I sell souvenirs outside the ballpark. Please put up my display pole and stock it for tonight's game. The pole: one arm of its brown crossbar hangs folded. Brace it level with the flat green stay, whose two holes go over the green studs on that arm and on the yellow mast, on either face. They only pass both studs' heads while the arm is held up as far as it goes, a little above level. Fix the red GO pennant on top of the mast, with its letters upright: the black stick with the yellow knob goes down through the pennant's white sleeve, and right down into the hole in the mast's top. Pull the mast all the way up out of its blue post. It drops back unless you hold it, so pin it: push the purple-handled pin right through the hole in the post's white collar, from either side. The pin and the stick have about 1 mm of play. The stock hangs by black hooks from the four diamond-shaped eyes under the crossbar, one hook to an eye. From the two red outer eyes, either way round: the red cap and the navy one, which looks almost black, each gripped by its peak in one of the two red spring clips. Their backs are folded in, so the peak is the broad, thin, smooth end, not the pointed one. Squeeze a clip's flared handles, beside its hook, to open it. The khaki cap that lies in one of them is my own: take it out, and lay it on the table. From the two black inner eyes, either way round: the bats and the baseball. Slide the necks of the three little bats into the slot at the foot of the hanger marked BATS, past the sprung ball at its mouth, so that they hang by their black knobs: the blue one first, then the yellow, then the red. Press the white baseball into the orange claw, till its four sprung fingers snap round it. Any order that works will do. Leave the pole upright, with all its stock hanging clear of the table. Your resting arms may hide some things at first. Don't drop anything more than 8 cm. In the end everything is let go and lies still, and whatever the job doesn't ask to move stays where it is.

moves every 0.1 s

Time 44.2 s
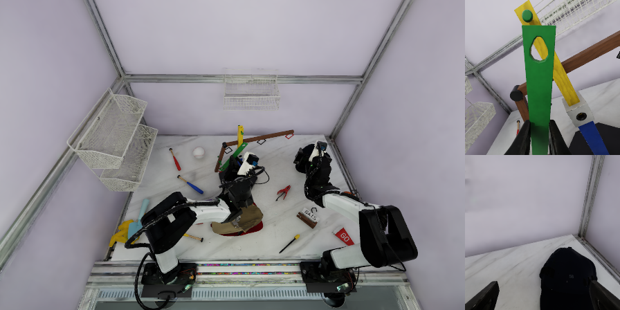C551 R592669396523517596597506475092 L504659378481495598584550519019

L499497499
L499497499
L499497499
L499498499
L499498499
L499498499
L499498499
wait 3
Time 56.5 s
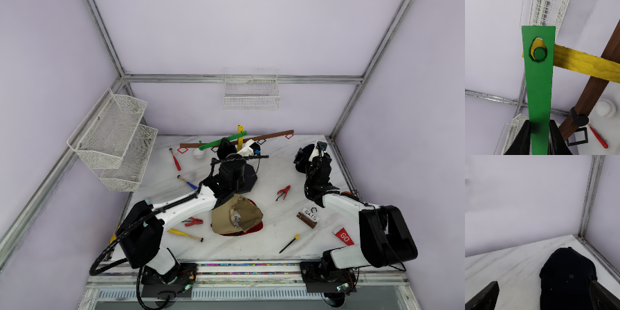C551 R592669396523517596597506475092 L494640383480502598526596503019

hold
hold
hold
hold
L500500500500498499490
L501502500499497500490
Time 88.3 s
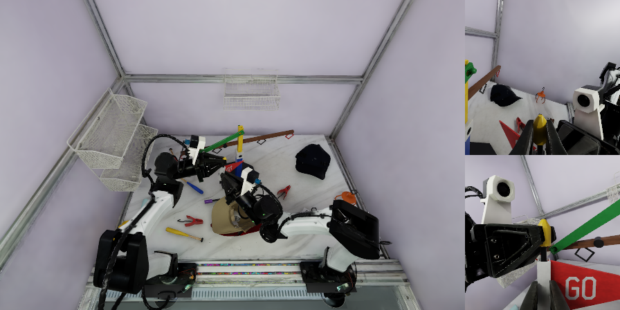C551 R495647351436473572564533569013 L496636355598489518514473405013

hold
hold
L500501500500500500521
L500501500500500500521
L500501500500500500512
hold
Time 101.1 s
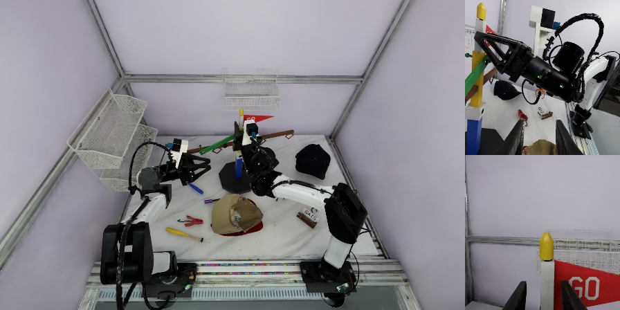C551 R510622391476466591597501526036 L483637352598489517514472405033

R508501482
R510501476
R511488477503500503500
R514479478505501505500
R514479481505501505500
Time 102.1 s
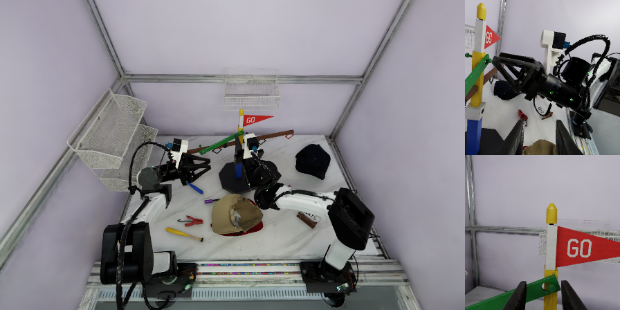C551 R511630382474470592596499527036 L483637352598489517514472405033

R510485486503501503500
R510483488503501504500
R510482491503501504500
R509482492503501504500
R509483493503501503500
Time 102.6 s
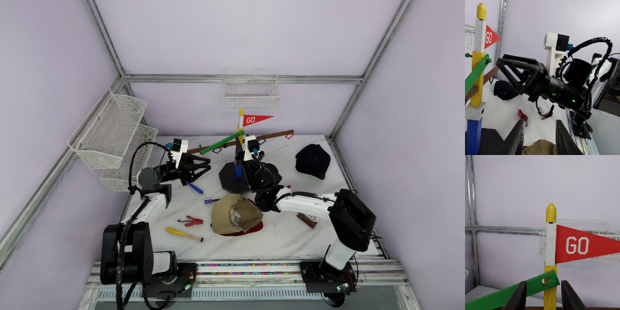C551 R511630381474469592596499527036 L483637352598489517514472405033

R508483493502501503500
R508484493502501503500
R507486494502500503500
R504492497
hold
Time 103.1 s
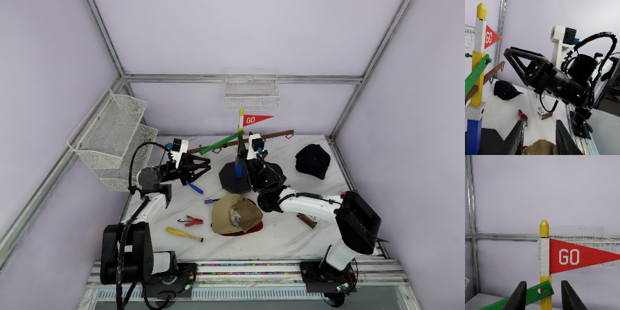C551 R514625379476466591596502526036 L483637352598489517514472405033

R499503501
R499504501
R499503501
R499502501
R499502501
R499502501
R499502501
R499502501
R499502501
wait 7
R499517502495500499500 L498515503501496502500
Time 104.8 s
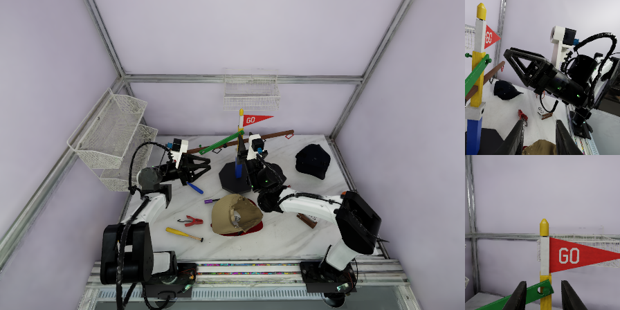C551 R514626379476466591596502526036 L483637352598489518514472405034

R499532504490500498500 L496529507502492504500
R498546505485499497500 L493542509502488505500
R498542504486499498500 L494539509502489504500
R498543503485499498508 L494543509502490505500
R499544502485500498508 L494544507502491507500
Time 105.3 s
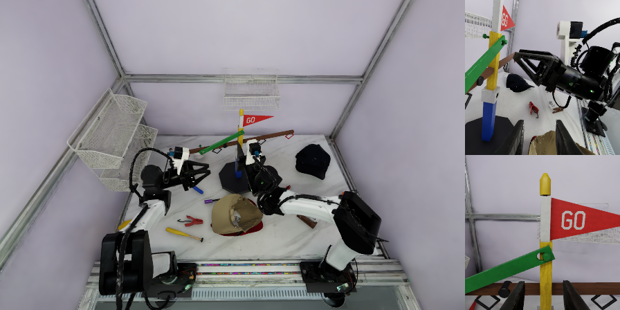C551 R513639380474481595596501527041 L481649355596494527525473407034

R499550501484500497505 L494548504503491508500
R499542501486500498500 L495539502503492507500
R502543503487501498505 L496539500504494509500
R505545505488501498500 L496540500504494511500
R508549507488502497500 L496542499504495512500
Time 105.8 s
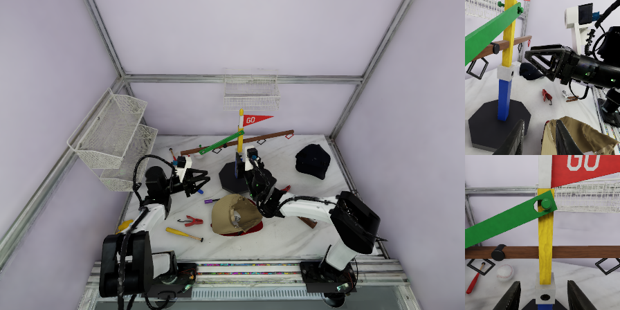C551 R514655381474498596596500527048 L479663357593502536536477409034

R505531503493501499500 L499545499504498517500
R501508499498500501500 L503546499504500521500
R500495498501500503500 L502547499503503525500
R501493499502500503500 L500548498503505527500
R502493500502500503500 L493551495501508527500
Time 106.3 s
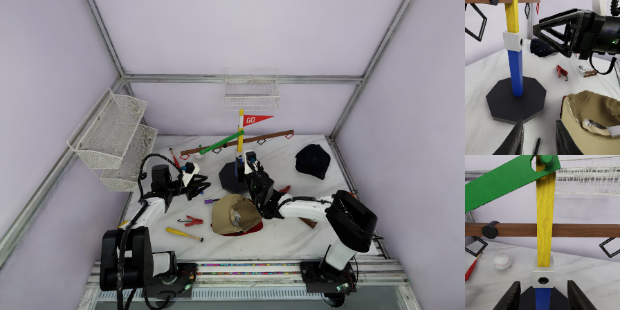C551 R514661381474503596597499526048 L477678360589525539542490410034

R502493500502500503500 L487553491499509526500
R502493500502500503500 L484552487499513525500
R502493500502500503500 L482549485499516523500
R502494500501500503500 L483544488499516520500
R501495499 L486536490499514516500
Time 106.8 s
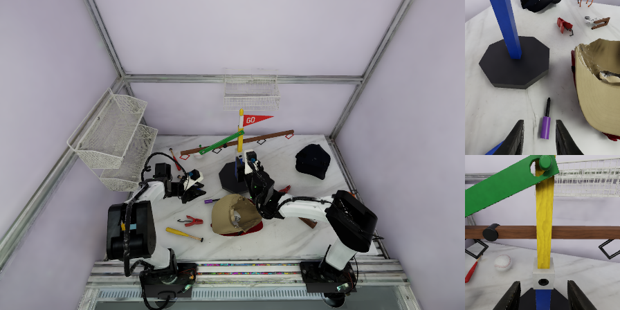C551 R514660381474502597597500526048 L470696360581552526532499405034

R501496499 L489528491499512512500
R501496499 L492522491499510508505
R501496499 L494518492499508506505
R501496499 L497516491498507504500
R501496499 L498512492498506503500
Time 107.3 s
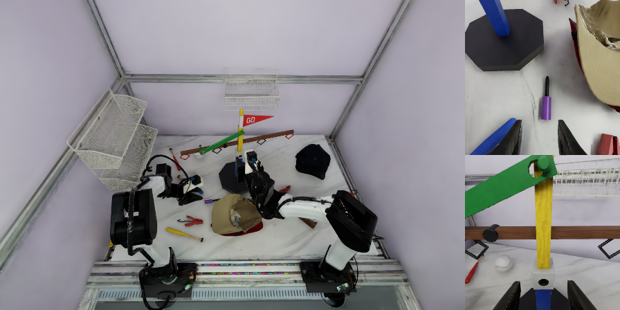C551 R514660381474501597597501526048 L467705359577562518523501403038

R501497500 L499510493498505502500
L499509494499504501500
L499509493498503501500
L499510494498503500500
L500507494498503500500
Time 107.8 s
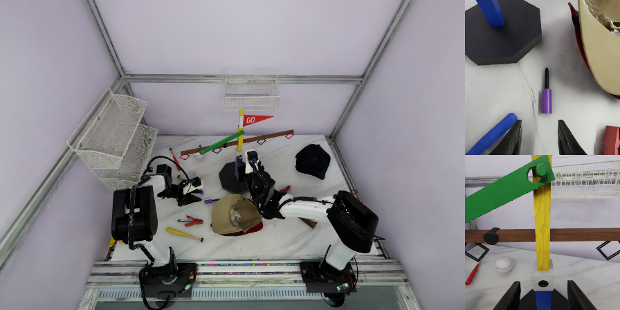C551 R514659381474501597597502526048 L465708358574565516520502402038

L501505494498503499500
L502501495498502498500
L503500495498502498500
L503500495498501498500
L503500494498501497500
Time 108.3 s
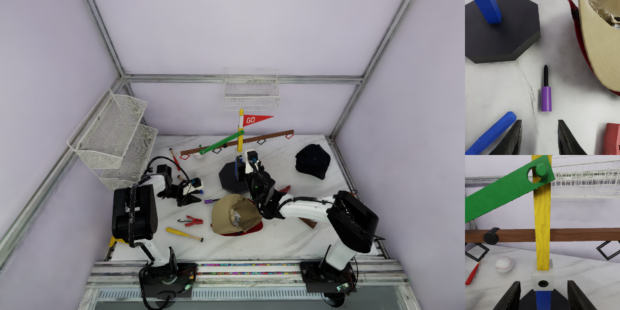C551 R514659381474501597596502526048 L465709358574566515518502402038

L503500495498501498500
L503500496498501498500
L503500497
L503499498
L502498499
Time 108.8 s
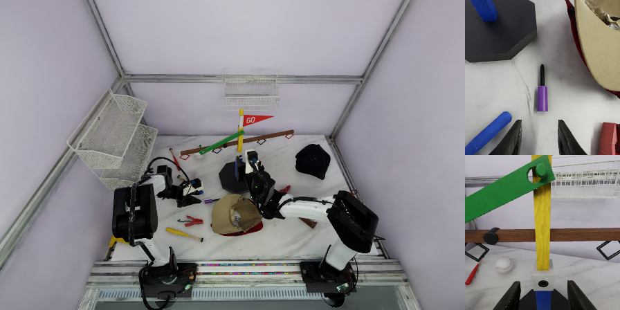C551 R514659381474501597596502526048 L465709357574565513518500402038

L502498500
L502498500
hold
hold
hold
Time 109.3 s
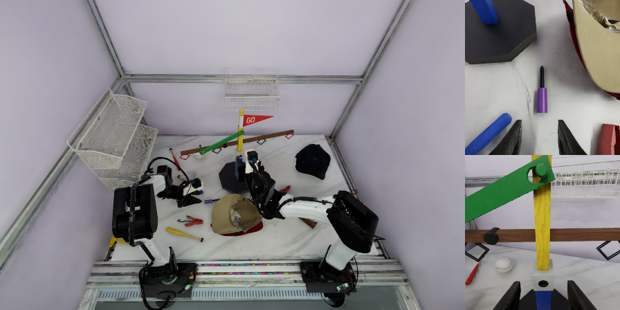C551 R514659381474501597596502526048 L465709357575565513518500402038

L508513503501499500500
L515525505503498499500
L514526504502498499500
L515524505
L514519508501497500500
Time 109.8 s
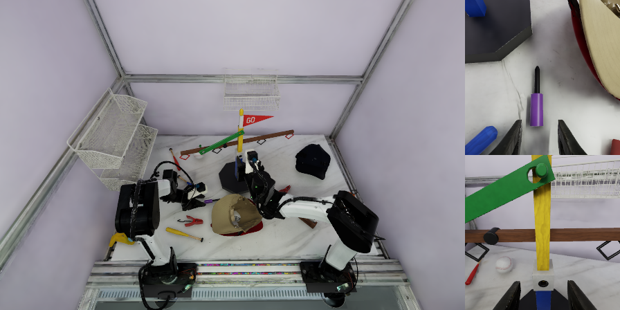C551 R514659381474501597596502526048 L470716356576564513517500402038

L516518506
L516518503499498500500
L511515501
L507513501499498501500
L500507503
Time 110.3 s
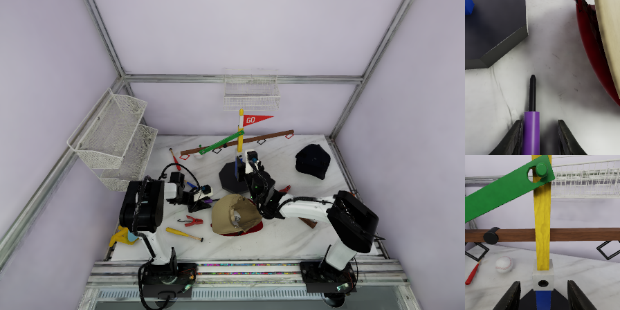C551 R514659381474501597597502526048 L476721356577563512517499401038

L496503507500499502500
L495502506501499502495
L496502505501499502495
L496502504501499502490
L496502503501499502490
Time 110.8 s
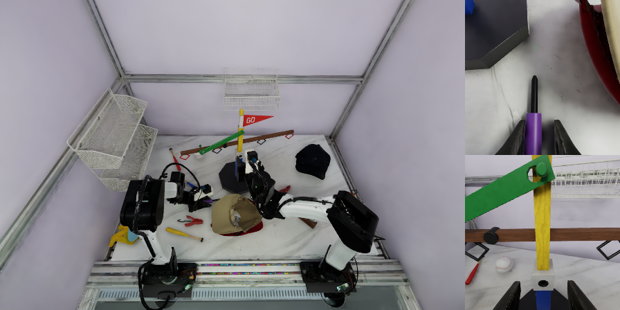C551 R514659381474501597597501526048 L476721357577563512517498401028

L496502503501499502490
L496502503501499502490
L497502503501499502490
L497502503501499502491
L498502503501500502492
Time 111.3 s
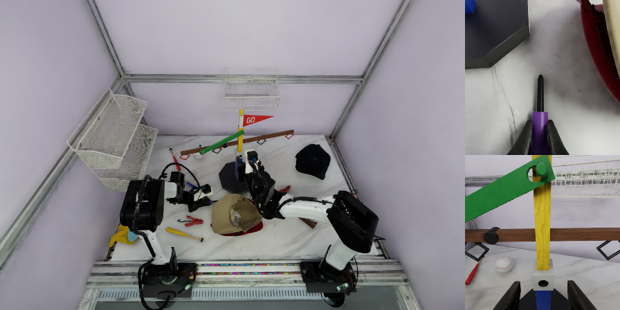C551 R514659381474501597597501526048 L475721357577563513517498402015

L498502503501500502495
L498502503500500502495
L498488499498500501505
L499475494496500501500
L500466495498500500500
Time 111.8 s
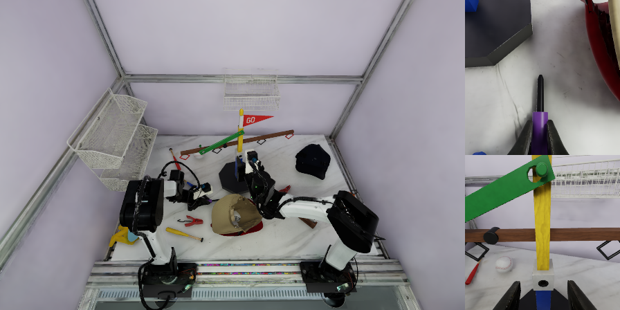C551 R514659381474501597597501526048 L474719357575565512518498402015

L501459499502500499500
L502470499
L502483497
L502492495
L502493496
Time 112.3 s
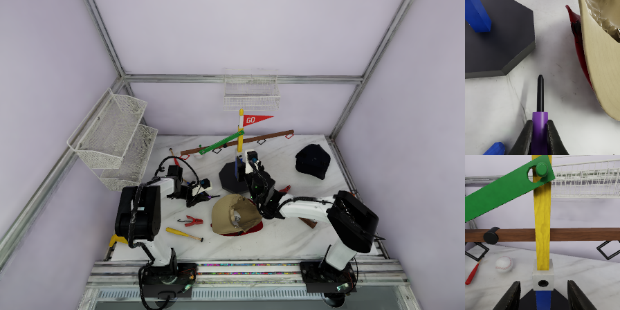C551 R514659381474501597597501526048 L474712358575565513518500402015

L502493497
L502493498
L502493499
L502493500
L502494500
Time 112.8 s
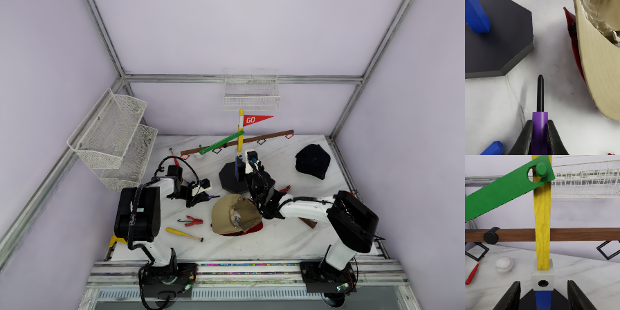C551 R514659381474501597597501526048 L474711357575565513518499402015

L502496500
L502497500
L502498500
L502499500
hold
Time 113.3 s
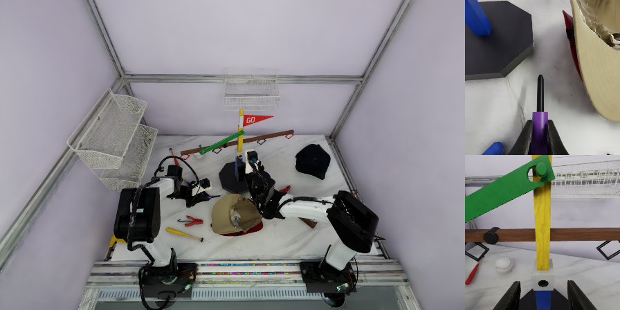C551 R514659381474501597597501526048 L474710357575564513518499402015

hold
hold
hold
R494497513501499501495
R488495527503497501495
R487495529503497501494
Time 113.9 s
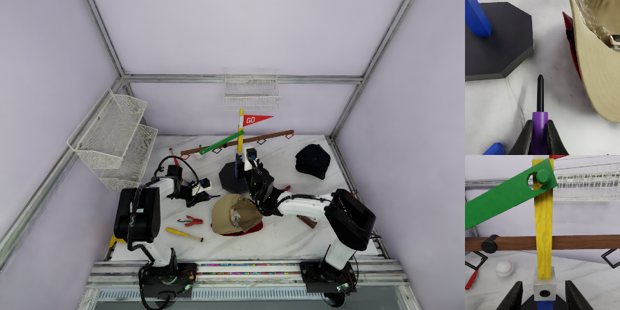C551 R513658385473499596596502527043 L475710357576564513518499402015

R488502530501497499493
R489505527500498498494
R489502527500498498492
R491502526499499498494
R495495516498500497491
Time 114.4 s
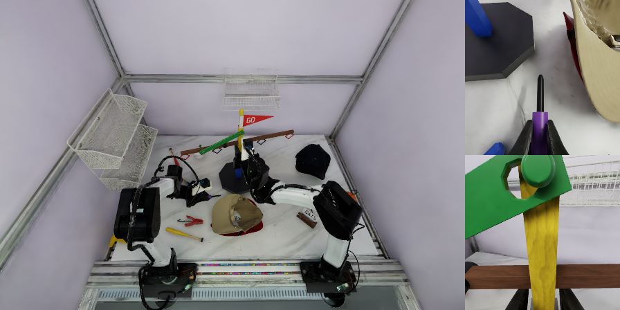C551 R510657396473499596596502527030 L475710358576564514518500402015

R498487507499500498493
R499478502499500498495
R501467501
R501456498
R501444495503499503500
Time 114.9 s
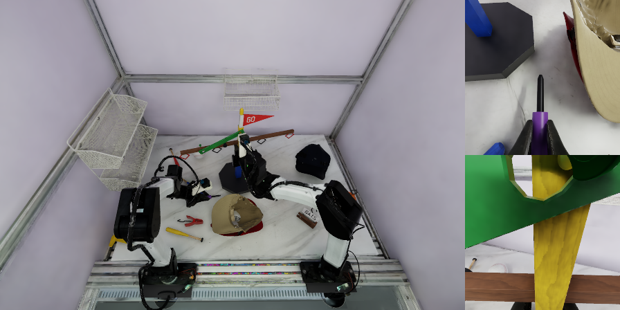C551 R509656397473507596596497527024 L475710358576564514518500402015

R501435495505499505500
R502431495506499506500
R503431495506499506500
R504434495506500505500
R505435495506500505500
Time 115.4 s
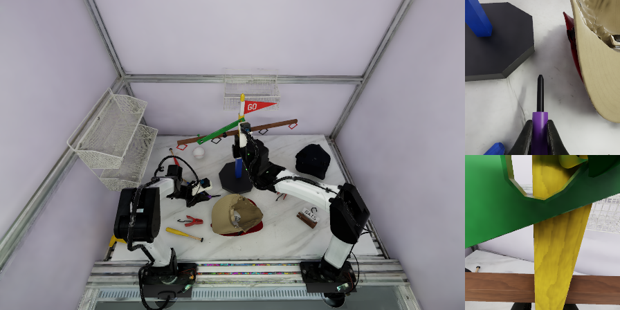C551 R509641397473507596596498527024 L475710358576564514518500402015

R505435495506500505500
R505438494506499506500
R506441493506499506500
R505450492506500506500
R504455490506501506500
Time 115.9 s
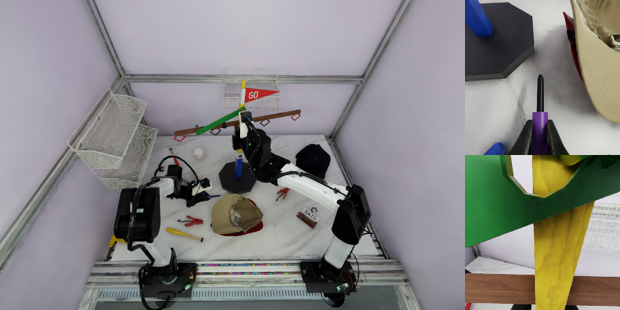C551 R509630398473506596596498528024 L475710358576564514518500402015

R505461491506501506500
R504464491506501506500
R504466491506501506500
R504466491507501506500
R504466491507500507500
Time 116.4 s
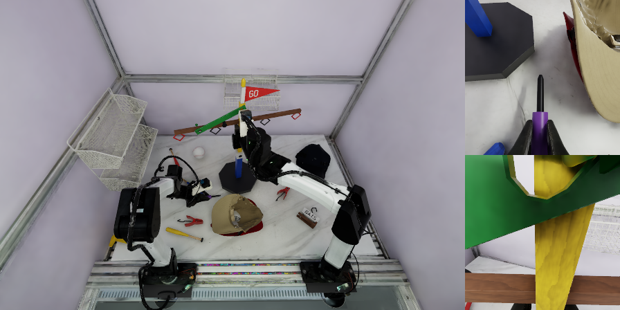C551 R509629397473507596596498527024 L475710358576564514518500402015

R504466491507500507500
R504468492507500506500
R503472494506500506500
R502480497505500504500
R501491500502500502500
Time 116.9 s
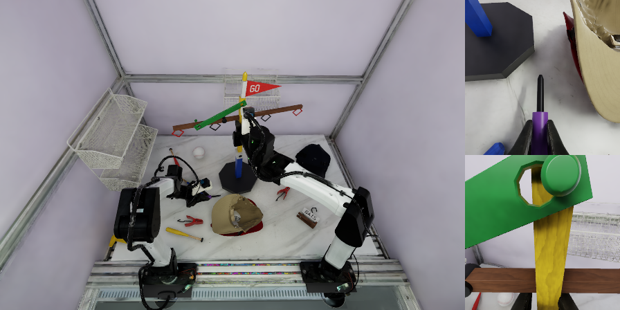C551 R509623395473502596596500527024 L475710358576564513518500402015

R501493500
R501493500
R501493500
R501493500502500502495
R501493500502500502495
R500493500502500502492
R500493500502500502492
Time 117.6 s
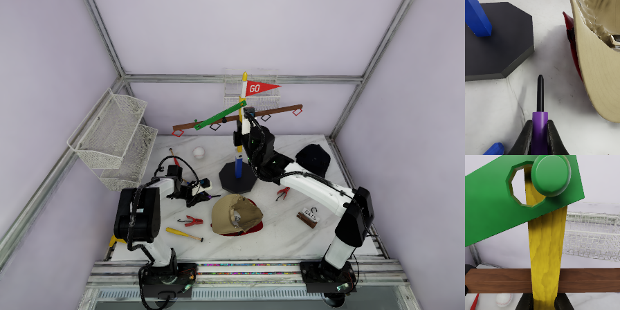C551 R510623395474502597597500526018 L475710358576564513518499402015

R499494500502499502492
R499493500502499502495
R499494500502499502495
R499494500502499502506
R499494500
R499494500
R499494500
R499494500
R499494500
R499494500
R499494500
R499494500 L513482513497495494500
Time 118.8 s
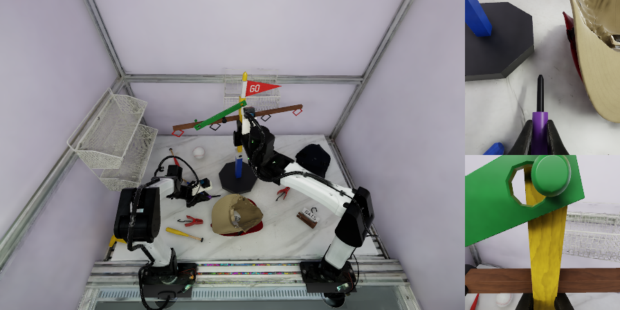C551 R510623395474502597597500526018 L475710358576564513519499402015

R499494500 L525464525495489488500
R499494500 L532455529494485483500
R499494500 L532451530494482480500
R499494500 L528453528494479479500
R499494500 L527456525493477479500
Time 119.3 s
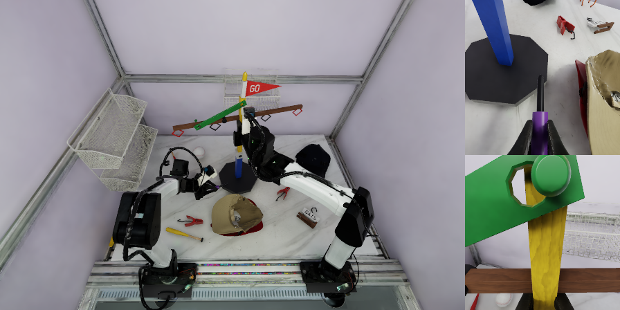C551 R510623395474502597597500526018 L485699364582552523535485408015

R499494500 L528459518491478479500
R499494500 L529458516492478478500
R499494500 L528458514493477479500
R499494500 L526460512493476479500
R499494500 L525460512493476479500
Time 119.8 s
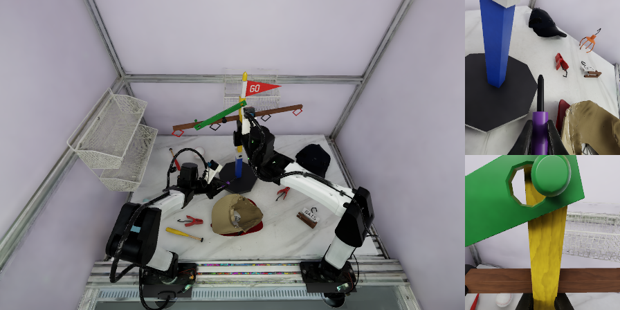C551 R510623395474502597597500526018 L498689363586538535549461422015

R499494500 L524459513493475479500
R499494500 L523459514494474478500
R499494500 L521459514494474478500
R499494500 L518461514494473478500
R499494500 L515462514494472477500
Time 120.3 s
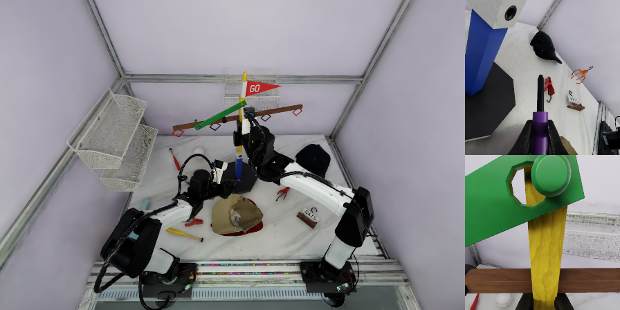C551 R510623395474502597597500526018 L509682362582528549555439443015

R499494500 L512466514494472477500
R499494500 L509471514493472477500
R499494500 L507466517494472477500
R499494500 L506462518494472476500
R499494500 L503466517494472476500
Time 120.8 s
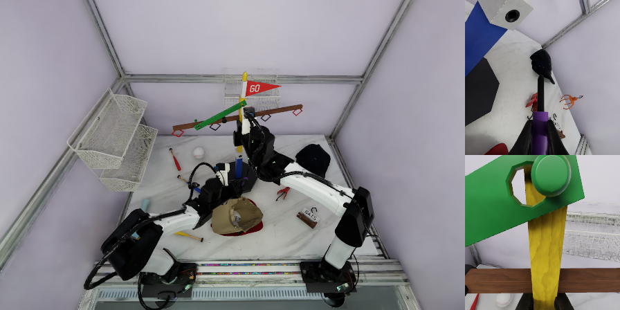C551 R510623395474502597597500526018 L517677361573521565552421467015

R499494500 L501469517494472475500
R499494500 L498477516493471477500
R499494500 L496485515491471478500
R499494500 L497485514491472479500
R499494500 L498482513491474479500
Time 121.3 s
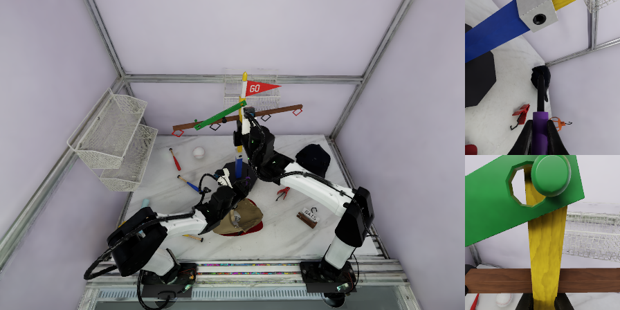C551 R510623395474502597597500526018 L520677361557519580541409493015

R499494500 L498481515493476480500
R499494500 L496484516494478482500
R499494500 L492487520496482487500
R499494500 L489488521499486492500
R499494500 L489486521501490494500
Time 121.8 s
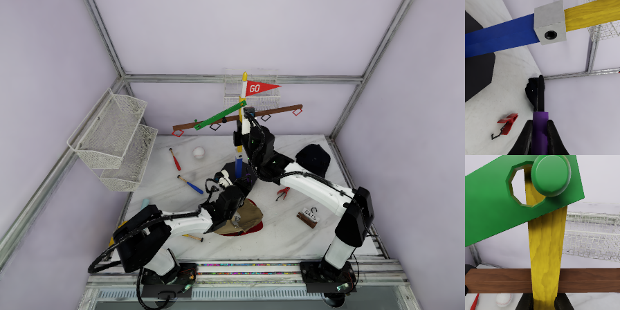C551 R510623395474502597597500526018 L520675364546519587528404507015

R499494500 L490486520503492496500
R499494500 L491487519503493497500
R499494500 L494486517503494497500
R499494500 L495485517504495497500
R499494500 L495485517504495497500
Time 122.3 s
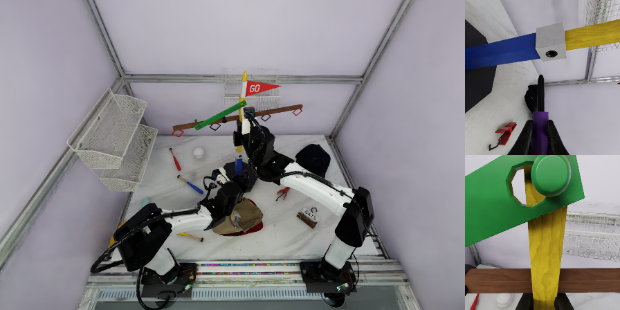C551 R510623395474502597597500526018 L517674368542519589527404508015

R499494500 L497486514503496497500
R499494500 L499486511504497497500
R499494500 L500485509504497497500
R499494500 L499487509504497497500
R499494500 L499487509504497497500
